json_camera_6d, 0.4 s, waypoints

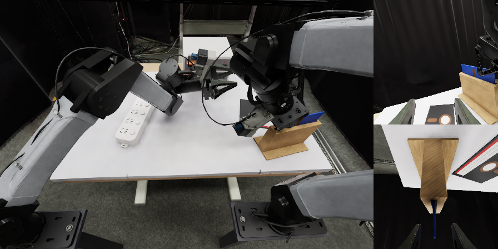R 255 -16 440, 60 35 72, -26 -76 59, 41. L 138 -141 514, 96 -7 -26, -5 89 -45, 51. Camera 465, 2 -63 -78
{"right": {"position": [0.255, -0.016, 0.440], "rotation": [-0.758, 0.543, 0.362, -0.263, -0.762, 0.592], "gripper": 0.041}, "left": {"position": [0.138, -0.141, 0.514], "rotation": [-0.263, -0.442, -0.857, -0.053, 0.894, -0.445], "gripper": 0.051}}

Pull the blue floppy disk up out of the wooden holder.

{"right": {"position": [0.272, -0.008, 0.453], "rotation": [-0.753, 0.547, 0.365, -0.255, -0.755, 0.605], "gripper": 0.040}, "left": {"position": [0.138, -0.141, 0.514], "rotation": [-0.263, -0.443, -0.857, -0.053, 0.894, -0.445], "gripper": 0.050}}
